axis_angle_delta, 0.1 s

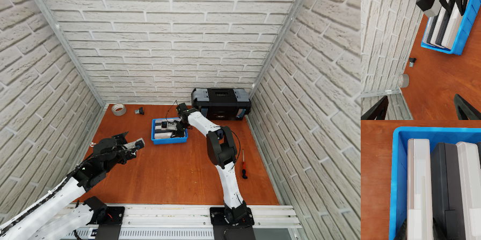R 417 -7 72, -2 56 -83, 99 10 4, 26. L 294 187 208, 86 -20 -46, -51 -36 -78, 87. Camera -48 -57 800, 63 0 -78, 0 -100 1

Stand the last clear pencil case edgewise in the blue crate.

right position: 0.0 0.0 0.1; gripper: 4.1
left position: 0.0 0.0 0.0; rotation: -0.90 -0.20 0.39 0.1; gripper: 8.7
